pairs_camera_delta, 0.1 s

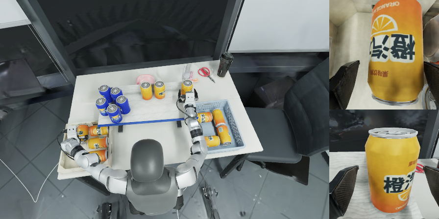R 134 -113 1095, -3 -86 51, 100 -3 0, 80. L -508 170 1119, -7 -9 99, 99 -14 5, 77. Camera 1070, -2 -55 -84

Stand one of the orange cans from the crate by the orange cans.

R: position x=+2 y=+26 z=-9 rotation rx=-2.8 ry=+1.9 rz=+4.5 grip=+1 | L: position x=+2 y=+1 z=+6 rotation rx=-0.7 ry=+0.2 rz=+0.8 grip=+1
